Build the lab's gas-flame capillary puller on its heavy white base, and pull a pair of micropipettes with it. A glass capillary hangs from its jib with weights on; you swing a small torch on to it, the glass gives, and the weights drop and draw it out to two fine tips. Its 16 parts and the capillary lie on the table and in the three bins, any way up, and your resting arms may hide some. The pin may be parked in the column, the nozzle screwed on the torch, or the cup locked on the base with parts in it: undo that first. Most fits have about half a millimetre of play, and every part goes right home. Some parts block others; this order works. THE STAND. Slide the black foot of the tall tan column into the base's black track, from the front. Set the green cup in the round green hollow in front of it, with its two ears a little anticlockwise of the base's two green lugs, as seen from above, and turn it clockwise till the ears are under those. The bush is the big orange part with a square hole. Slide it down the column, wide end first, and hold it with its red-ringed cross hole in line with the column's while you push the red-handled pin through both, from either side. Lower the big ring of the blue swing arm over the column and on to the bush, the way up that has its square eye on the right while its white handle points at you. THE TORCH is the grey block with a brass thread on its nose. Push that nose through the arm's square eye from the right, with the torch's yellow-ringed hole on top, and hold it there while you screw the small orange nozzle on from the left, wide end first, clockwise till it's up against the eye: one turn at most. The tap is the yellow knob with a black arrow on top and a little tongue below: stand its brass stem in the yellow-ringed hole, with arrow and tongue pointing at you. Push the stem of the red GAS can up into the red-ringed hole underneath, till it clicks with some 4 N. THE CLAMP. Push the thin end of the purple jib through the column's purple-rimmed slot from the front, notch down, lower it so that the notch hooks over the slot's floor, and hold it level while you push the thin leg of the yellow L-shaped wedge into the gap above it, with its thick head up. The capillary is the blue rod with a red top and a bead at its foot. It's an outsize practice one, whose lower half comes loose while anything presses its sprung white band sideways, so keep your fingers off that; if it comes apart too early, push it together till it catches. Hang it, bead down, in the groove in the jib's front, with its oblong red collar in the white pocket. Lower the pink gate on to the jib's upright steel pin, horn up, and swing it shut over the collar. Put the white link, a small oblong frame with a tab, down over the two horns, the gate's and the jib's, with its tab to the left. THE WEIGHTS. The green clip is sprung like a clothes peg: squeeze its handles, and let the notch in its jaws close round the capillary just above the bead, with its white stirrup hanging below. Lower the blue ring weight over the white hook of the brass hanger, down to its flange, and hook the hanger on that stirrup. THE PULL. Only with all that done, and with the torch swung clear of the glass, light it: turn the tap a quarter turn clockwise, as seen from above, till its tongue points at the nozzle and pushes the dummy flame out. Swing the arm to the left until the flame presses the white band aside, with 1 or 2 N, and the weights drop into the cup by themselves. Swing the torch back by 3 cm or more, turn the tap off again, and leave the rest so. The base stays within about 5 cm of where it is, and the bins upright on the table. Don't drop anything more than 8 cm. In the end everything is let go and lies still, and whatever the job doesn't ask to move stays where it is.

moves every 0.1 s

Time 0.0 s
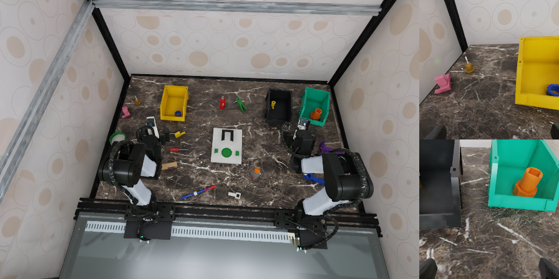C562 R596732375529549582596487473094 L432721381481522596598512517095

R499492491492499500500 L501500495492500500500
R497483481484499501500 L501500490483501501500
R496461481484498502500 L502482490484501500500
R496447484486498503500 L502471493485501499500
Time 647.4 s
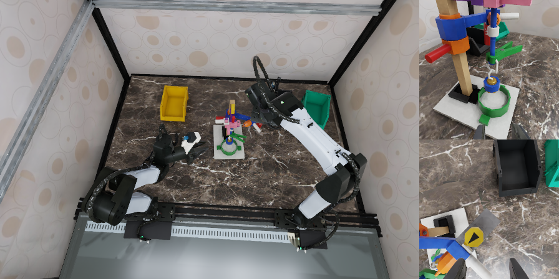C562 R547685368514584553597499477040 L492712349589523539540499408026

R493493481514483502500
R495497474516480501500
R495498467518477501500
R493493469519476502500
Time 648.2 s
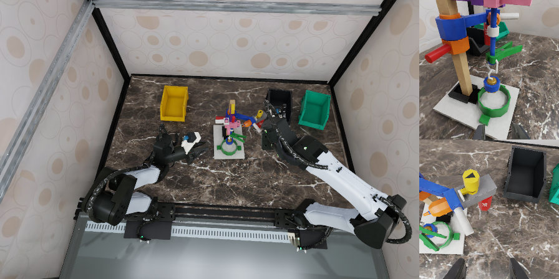C562 R551689351499570571600495507040 L492712349589523539540499408026

R483495495509481506500
R481493498509480508500
R479492502509479509500
R478492505509479509500
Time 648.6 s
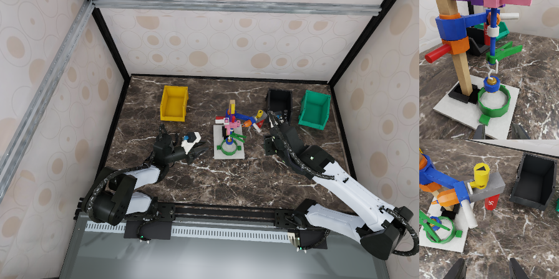C562 R551690349489566574598495519040 L492712349589523539540499408026

R477492506509478509500
R476491506511474510500
R477490506514470511500
R479490507516469511500
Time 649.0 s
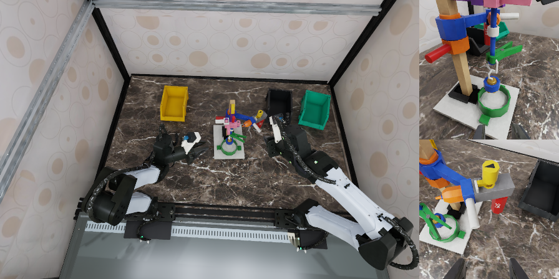C562 R552694350475562574594498533040 L492712349589523539540499408026

R479488508517469511500
R477486508515474509500
R475485507512480508500
R476484506510484507500
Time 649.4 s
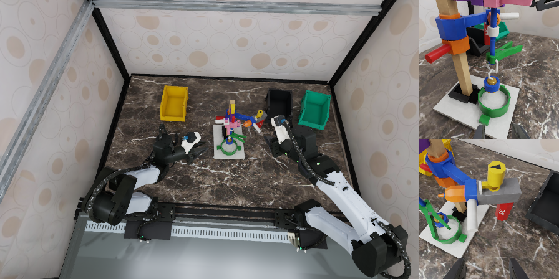C562 R552696353463556574589499545040 L492712349589523539540499408026

R480488506508488506500
R483492506506490505500
R486494506505492505500
R487493506505493505500
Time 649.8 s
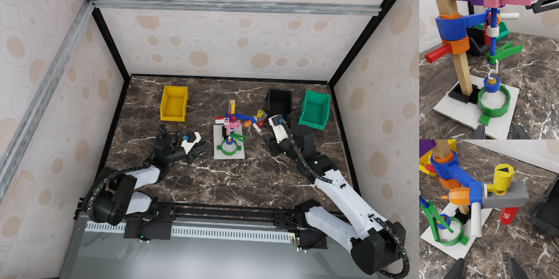C562 R551697354461556573588499548040 L492712349589523539540499408026

R487491504505493505500
R486488503506493506500
R486487502506492506500
R486487502506492505500
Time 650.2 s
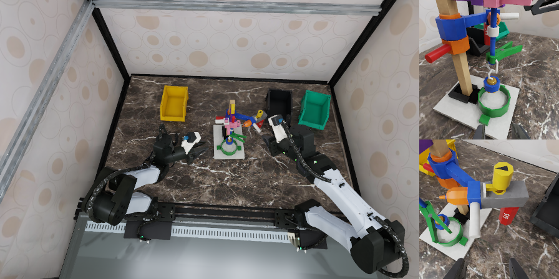C562 R551698354461556573588499548040 L492712349589523539540499408026

R487487502505492505500
R488488502505493505500
R491491501503495504500
R493494500502497502500
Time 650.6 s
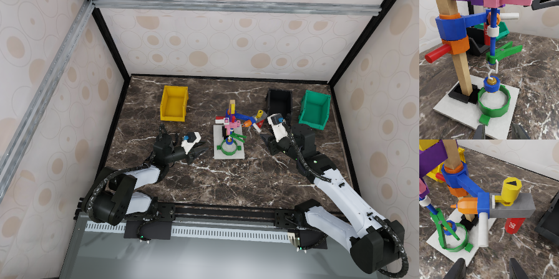C562 R548695355455551573585500552040 L492712349589523539540499408026

R496498500
hold
hold
hold
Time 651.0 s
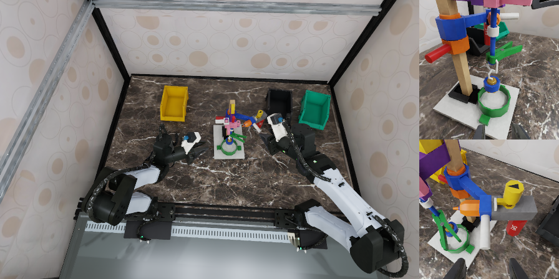C562 R548695355454551573585500553040 L492712349589523539540499408026

hold
R495501507502501502500
R491502513504501503500
R491502513504501503500
R492504512503501502500
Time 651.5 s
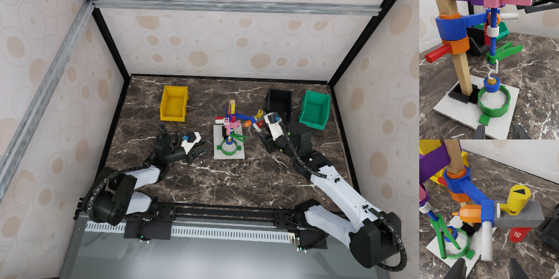C562 R546697358453549573584500554040 L492712349589523539540499408026

R494503511502502502500
R494504510
R496506508
R497506506500502501500
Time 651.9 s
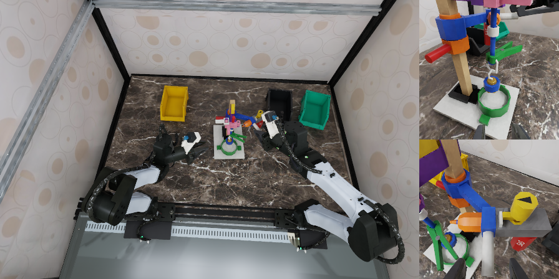C562 R544698361452548574584500554040 L492712349589523539540499408026

R498507505499502500500
R498508505
R498509504498502500500
R499506503
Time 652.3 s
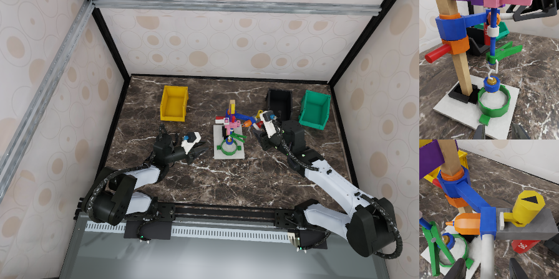C562 R543700362453549573584500554040 L492712349589523539540499408026

R500503501
hold
hold
hold
hold
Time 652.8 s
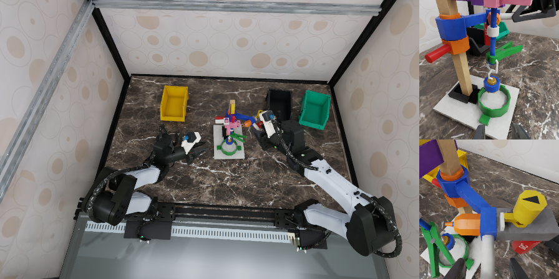C562 R542700362453549573584500554040 L492712349589523539540499408026

hold
hold
hold
R500500500500500500460
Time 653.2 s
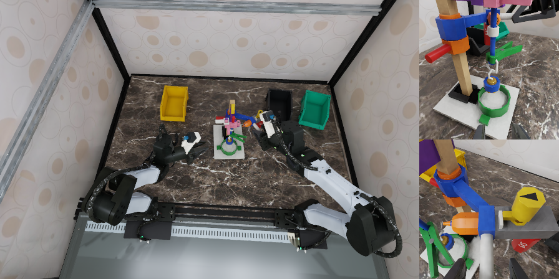C562 R543701362454549574585501553029 L492712349589523539540499408026

R500500500500500500460
R500500500500499500483
R500500500500499500490
R500500500500499500489
R500500500500499500490
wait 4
R498500499
R498500499
hold
hold
hold
R500500499500505500490
R502500498500510500490
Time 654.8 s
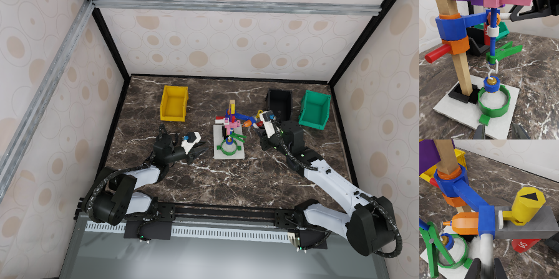C562 R543701362454549574585501552012 L492712349589523539540499408026

R505500498500515500490
R508501498499519501490
R506501496499522501490
R504501493499525501490
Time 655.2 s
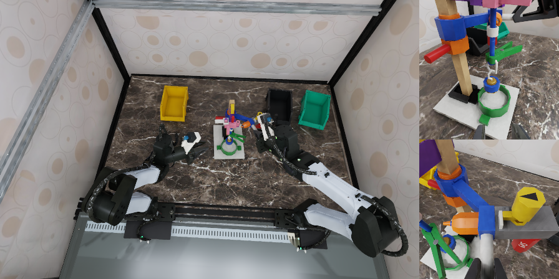C562 R540701360462549579590500543012 L492712349589523539540499408026

R502501491499527502490
R503501491499527502490
R506501496499522502490
R505500498499516501490
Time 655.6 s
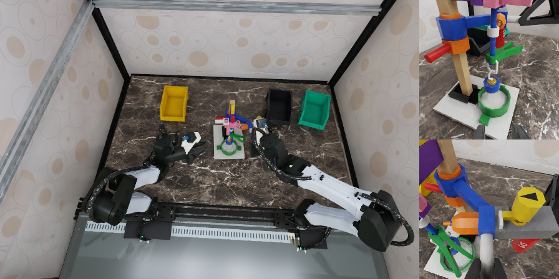C562 R537701356475549584596501529012 L492712349589523539540499408026

R503499499499512501490
R501499499499511500490
R500499499499509500490
R499500499499508501490
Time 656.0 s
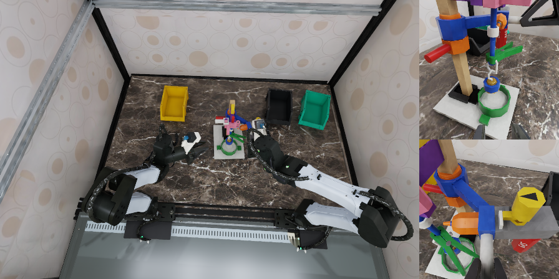C562 R536701355479549585597500524012 L492712349589523539540499408026

R498499498499507501490
R496499498499506501490
R497499498499505501490
R498499499499504501490
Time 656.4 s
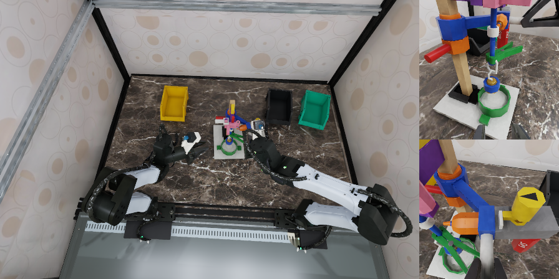C562 R535701355482548586598500520012 L492712349589523539540499408026

R499499500499503501490
R499499500499503500490
hold
hold
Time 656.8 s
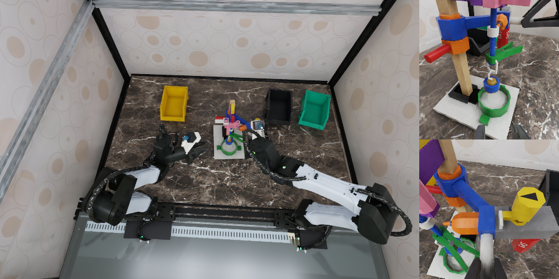C562 R535701354483549586598500519012 L492712349589523539540499408026

hold
hold
hold
hold
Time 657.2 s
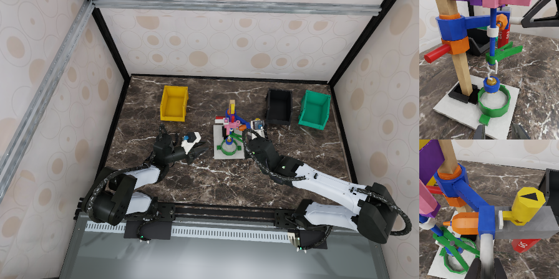C562 R534701354483549586598501519012 L492712349589523539540499408026

hold
hold
hold
hold
R501499500500504500490
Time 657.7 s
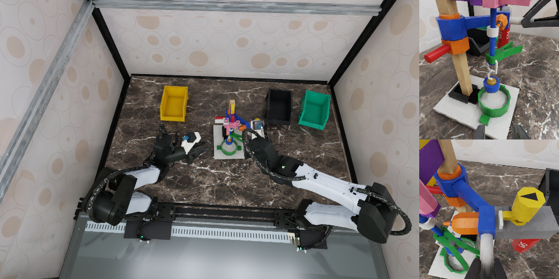C562 R534701354484549586598501518012 L492712349589523539540499408026

R503499499500507500490
R502499499500508500490
R502499499500508500490
R502499498500508500490
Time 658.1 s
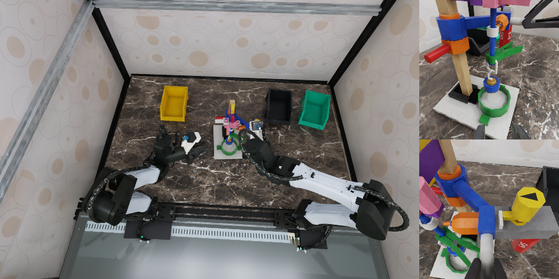C562 R533701353487549586599501514012 L492712349589523539540499408026

R502499498501508500490
R502499498501508500490
R501499498500508499490
R501499498500508499490
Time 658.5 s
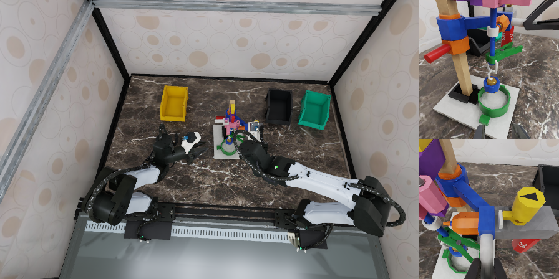C562 R532701353492549587600501508012 L492712349589523539540499408026

R501500498500508500490
R501500498500507500490
R501500498500507500490
R501500498500507500490
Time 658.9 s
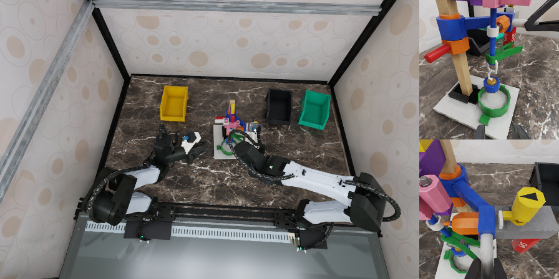C562 R530701352497549587600501503012 L492712349589523539540499408026

R501500498500507499490
R500500498500507499490
R500500498500507499490
R499500499500506500490
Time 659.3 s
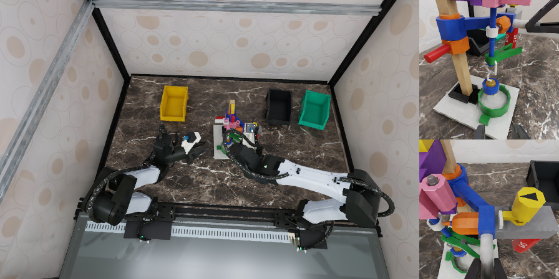C562 R529701351501550587600501498012 L492712349589523539540499408026

R498500499500505500490
R498500500500504500490
hold
hold
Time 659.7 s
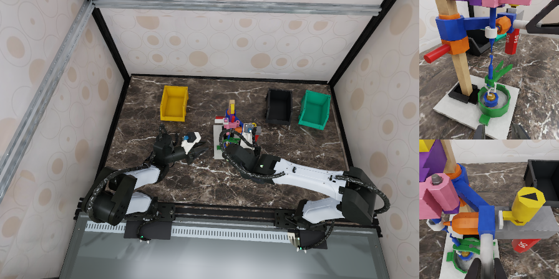C562 R528701351504550587600501495012 L492712349589523539540499408026

hold
hold
hold
hold
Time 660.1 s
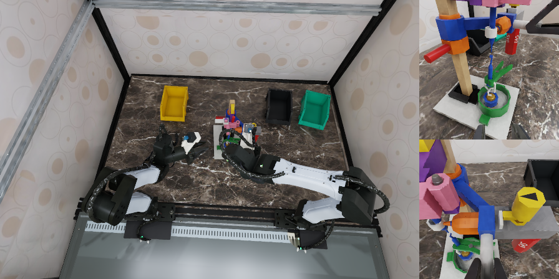C562 R528701351504550587600501495012 L492712349589523539540499408026

hold
R501499503501493499490
R502497506501486498490
R505498507501482499490
R507498507501480499490
